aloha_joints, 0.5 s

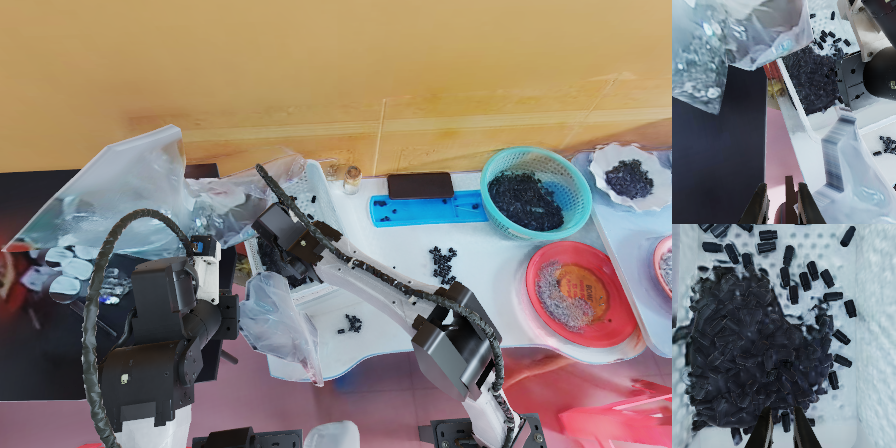R joints 47 125 104 -47 14 29, 378 113 81, 42 10 -90, 26 -97 1, 16. L joints 4 56 66 -65 5 8, 241 233 233, 56 -5 -82, -9 -100 0, 21. Camera 48 52 844, 46 -2 -89, -6 -100 -1
[0.064, 0.983, 1.148, -1.140, 0.087, 0.133, 0.23, 0.812, 2.173, 1.814, -0.828, 0.236, 0.505, 0.17]

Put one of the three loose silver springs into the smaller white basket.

[0.064, 0.983, 1.148, -1.140, 0.087, 0.133, 0.24, 0.815, 2.058, 2.085, -1.213, 0.241, 0.517, 0.17]
